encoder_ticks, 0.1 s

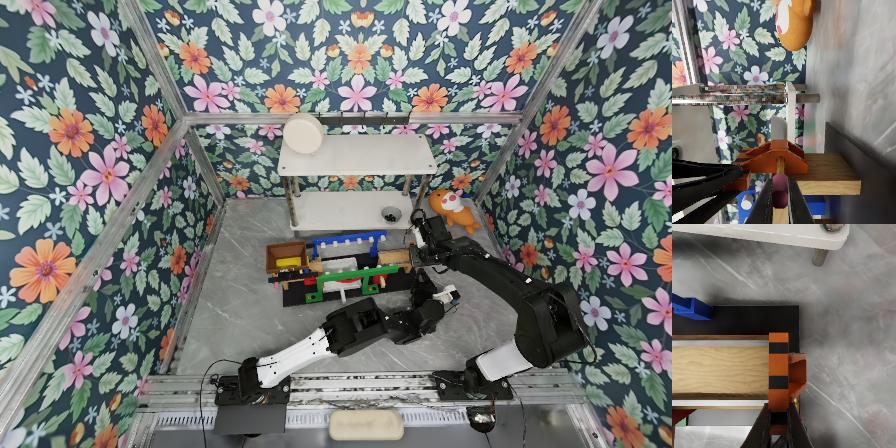R joints 19 88 61 -33 5 11, 364 -199 126, 49 7 -87, 13 -99 0, 12. L joints -72 155 100 55 -64 91, 328 -217 78, 99 -15 0, 0 2 -100, 12. Camera -125 84 908, 63 -1 -78, -2 -100 0
2270,3047,2742,1673,2110,2169,12,1232,3811,3185,2677,1321,3083,12

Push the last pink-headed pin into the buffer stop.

2270,3047,2742,1673,2110,2169,0,1244,3816,3197,2671,1330,3083,0
